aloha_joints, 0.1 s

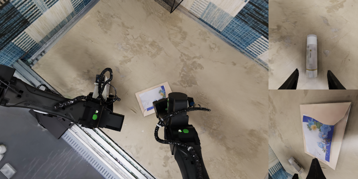R joints 40 97 56 -17 -10 74, 284 -17 69, 27 47 -84, -43 -72 -54, 0. L joints -64 82 40 -53 -36 -101, 169 179 55, 48 33 -82, 57 -82 0, 51. Camera 142 -2 771, 17 14 -98, 64 -77 1
[-1.114, 1.436, 0.694, -0.920, -0.628, -1.760, 0.55, 0.705, 1.688, 0.979, -0.305, -0.176, 1.293, 0.00]

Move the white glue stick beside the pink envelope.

[-1.060, 1.485, 0.631, -0.790, -0.629, -1.704, 0.53, 0.705, 1.688, 0.979, -0.305, -0.176, 1.293, 0.00]
